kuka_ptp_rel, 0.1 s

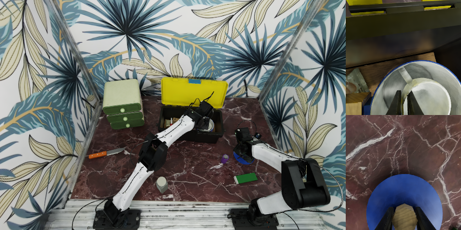R joints 6 86 42 -27 23 48, 297 -338 44, 32 -36 -88, -72 -69 2, 30. L joints -43 147 137 -47 -7 -27, 464 -112 85, 45 -29 -84, -30 -94 16, 7. Camera -102 68 904, 61 -2 -79, -1 -100 1

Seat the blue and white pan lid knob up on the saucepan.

R: PTP_REL {A1 0.00, A2 -0.13, A3 0.09, A4 -0.12, A5 0.00, A6 0.00}
R: GRIP(0.0)
L: PTP_REL {A1 -0.14, A2 0.25, A3 0.52, A4 -0.29, A5 -0.02, A6 -0.36}
L: GRIP(0.0)
